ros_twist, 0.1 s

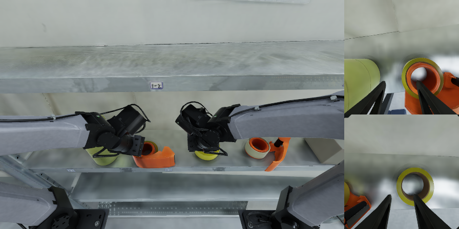R 250 -103 76, 51 -3 -86, 0 -100 3, 48. L 238 158 71, 47 -1 -88, -13 -99 -5, 65. Camera -90 -5 557, 72 2 -69, 1 -100 -1

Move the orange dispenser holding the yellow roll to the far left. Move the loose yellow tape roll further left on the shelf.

right_twist: {linear: {x: 0.031, y: -0.002, z: -0.069}, angular: {x: 0.01, y: 0.23, z: -0.05}}
right_gripper: {position: 0.047}
left_twist: {linear: {x: 0.028, y: -0.013, z: -0.052}, angular: {x: 0.01, y: 0.30, z: -0.02}}
left_gripper: {position: 0.065}
